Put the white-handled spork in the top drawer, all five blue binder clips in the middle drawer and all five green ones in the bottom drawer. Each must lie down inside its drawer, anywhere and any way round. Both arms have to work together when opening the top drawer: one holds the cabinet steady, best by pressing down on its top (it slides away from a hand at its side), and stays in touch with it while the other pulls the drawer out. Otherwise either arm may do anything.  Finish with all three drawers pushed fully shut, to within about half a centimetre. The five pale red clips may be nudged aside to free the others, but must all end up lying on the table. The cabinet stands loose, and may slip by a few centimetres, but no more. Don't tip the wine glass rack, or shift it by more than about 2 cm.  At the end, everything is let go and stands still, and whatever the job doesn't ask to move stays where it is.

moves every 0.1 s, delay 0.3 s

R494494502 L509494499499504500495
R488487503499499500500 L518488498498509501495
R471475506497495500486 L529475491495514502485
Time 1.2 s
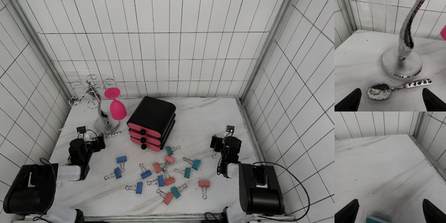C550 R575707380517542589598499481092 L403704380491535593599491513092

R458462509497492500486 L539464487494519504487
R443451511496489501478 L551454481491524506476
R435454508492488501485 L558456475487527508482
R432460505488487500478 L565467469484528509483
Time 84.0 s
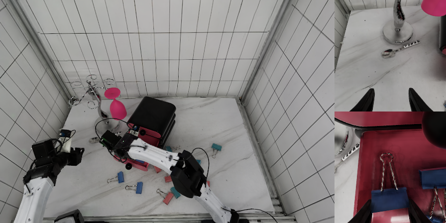C550 R454703360493586551594523474051 L397689352506566575600500493051

R499505500499501500510
R499505500499501500509
R499505500
R499505500
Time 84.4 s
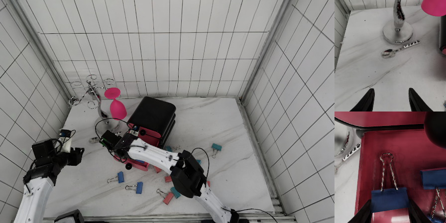C550 R454703360493586551594524474056 L397689352506566575600500493051

R499505501
R502499498498500498500
R505494496498501496500
R504482495498501496500 L507506492499505499500
R504474495498501495500 L514512484498510498500
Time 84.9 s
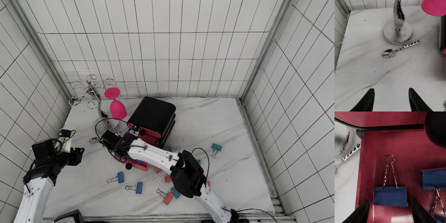C550 R454703360493586551594524474061 L397689352506566575600500493051

R504477494498501495500 L525520472498521500507
R506483492498501494500 L533526464499530501507
R518494496499500493500 L544530458500541503510
R527501502502500492500 L554532454502550503507
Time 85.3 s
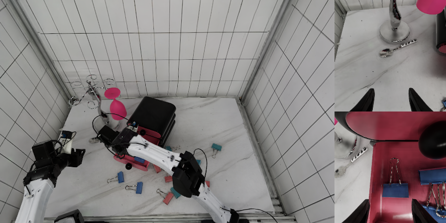C550 R453693360492585552593525474061 L399690350510565575599500487053

R543504503505498492500 L564532457502556502506
R551489506510496496500 L571531460502559501500
R564477509515493499500 L570526474506557502500
R569472512518491500500 L568522485510555502500
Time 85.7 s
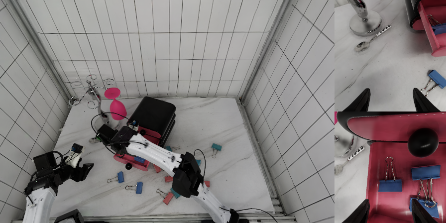C550 R458694358498587549595517474061 L410699339533566567588503453065

R574478511519490497500 L552520492511543501500
R574484510518489495500 L539518496511533500500
R570490507517486495500 L523513498510520499500
R567493504515484497500 L514511498507512498500
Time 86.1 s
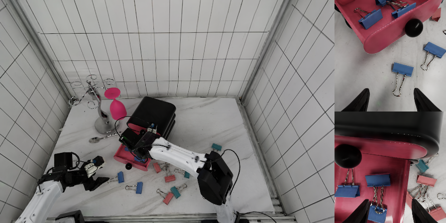C550 R483693356501584554597511480061 L431708332563567539548505412066

R567491505516483496500 L507506498504506498500
R566490506517482496500 L506503498502504497500
R559490506516482496500 L503500498500502499500
R551490506516482495500 L500500497498500500500
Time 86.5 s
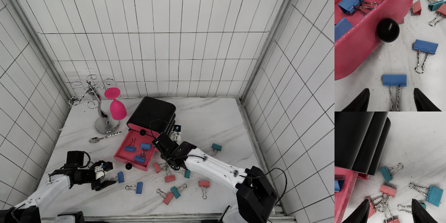C550 R511693355501578563599507490061 L437713332569566530529513405066

R531490506513483496500 L500501496
R517492506511484497500 L500501496
R502493506507487498500 L500501496
R494494505505490499500 L500501495
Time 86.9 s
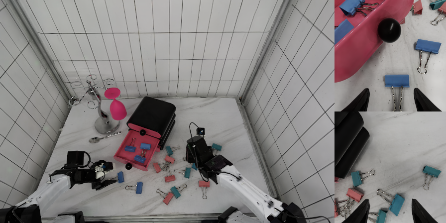C550 R536693355498570571600503499061 L437713332569565531528515405066

R493495504503494499500 L501501496
R496496504502498499500 L501501495
R497496504 L500501496
R498496504 L500501496
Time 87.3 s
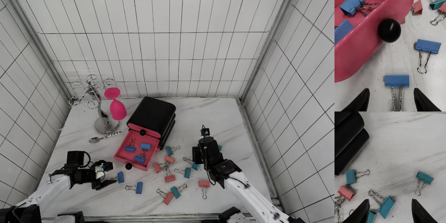C550 R539692355494567574600500509061 L437713332569565531528515405066

R498495504 L500501496
R498494504503499500500 L500501496
R498494504503499500500 L501501495
R498494504 L501501496
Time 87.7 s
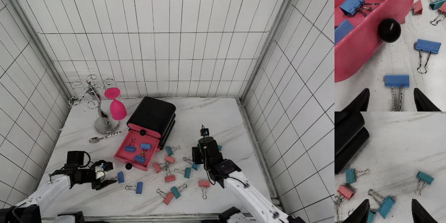C550 R539693355494568573600499509061 L437713332569565531528515405066

R498494504 L500500497
R498494504 L500500497
R498494504 L500500497
R498494504 L500500497
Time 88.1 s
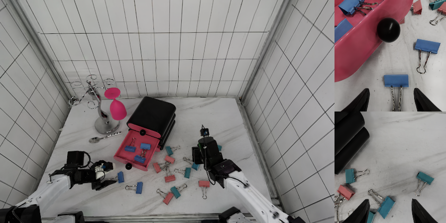C550 R539693355494568573600499510061 L437713332569565531528515405066

R498495503 L500500498
R499496503
R499497502
R499498501
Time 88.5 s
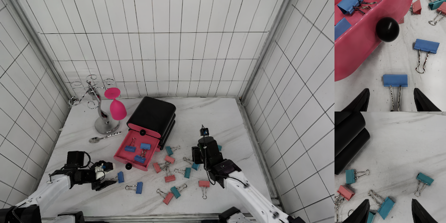C550 R539692356494567574599498510061 L437713332569565530528514405066

R500498501
hold
hold
hold
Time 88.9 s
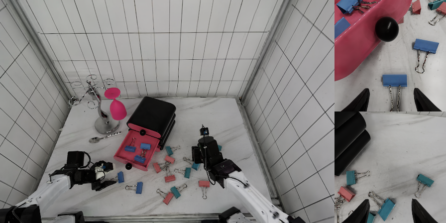C550 R539692356493566575599498510061 L437713331569566530528513405066

hold
hold
hold
hold
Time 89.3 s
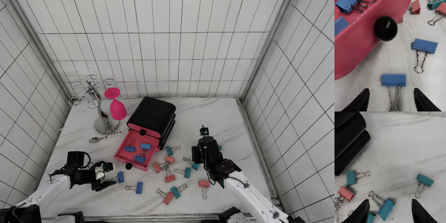C550 R539692356493566575599498510061 L437714331569566530529513405066

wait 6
L501506500
L502512500499500502500
L504519501
L506525500
L508528499
L509527500
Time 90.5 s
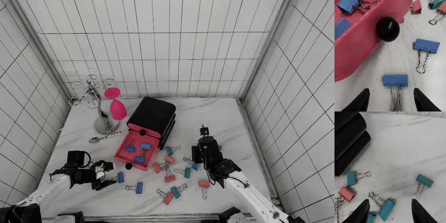C550 R539691356493566575599498510061 L438714332569566530528514405066

L507521502
L505517504501498500500
L503512503
L503510501
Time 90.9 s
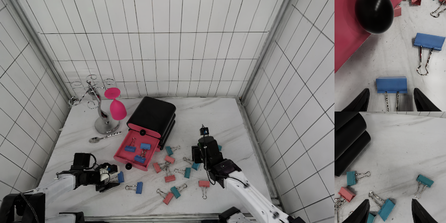C550 R539691356493566575599498510061 L440721332569567527526513404066

L502508498
L501508495
L500508493497499500460
L500508493496499500460
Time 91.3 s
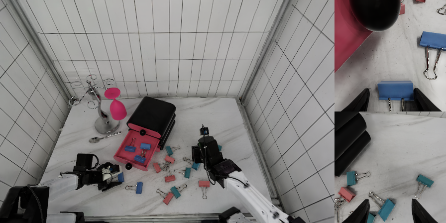C550 R539691356493566575599498510061 L441723334569566530526515405066

L500508493497499500460
L500508492496499500460
L500508492496499500460
L501498494497499499490
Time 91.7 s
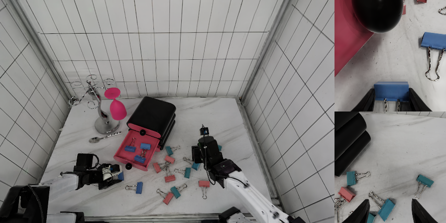C550 R539691356493566575599498510061 L442723334569566530526516405050

L502488495497500498490
L501474494496498500490
L501463496497496501490
L504449492496491501490
L506443485492486501490
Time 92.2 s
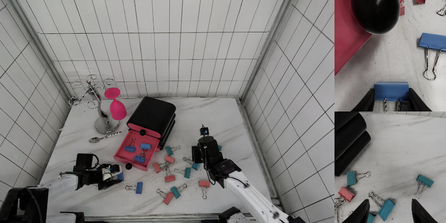C550 R539691356493566575599498510061 L442721334569566530526515405050

L509437479488479500490
L509435478485472500490
L511446486483467500490
L510457498482463500490
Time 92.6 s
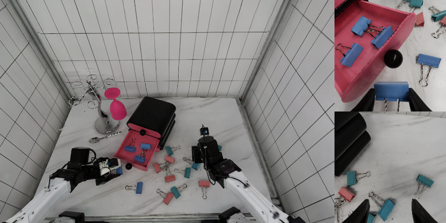C550 R539691356493566575599498510061 L444701334567565537531522407050

L515483521482460501490
L521503540483458503490
L531514561488458500490
L540510575497459495490
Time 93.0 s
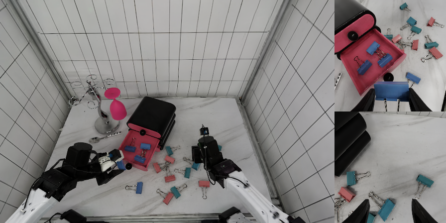C550 R539691356493566575599498510061 L453678329560566545549515414050

L538503573504464492490
L534494565508470490490
L523491548508478490490
L515494534507484492490
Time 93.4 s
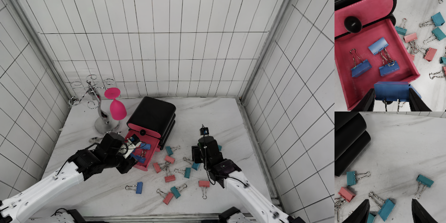C550 R539691356493566575599498510061 L464687342538580546573505432050

L508494521506489494490
L506492515506493495490
L503494508503496496490
L501498502501498497490
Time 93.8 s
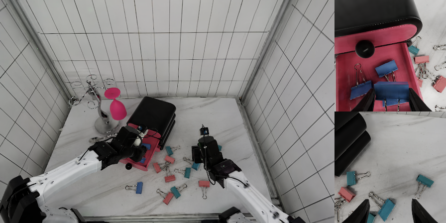C550 R539691356493566575599498510061 L470689354532577555584503447050

L500499502501498498490
L501498502501498498490
L500498502501498498490
L500498502501498498490
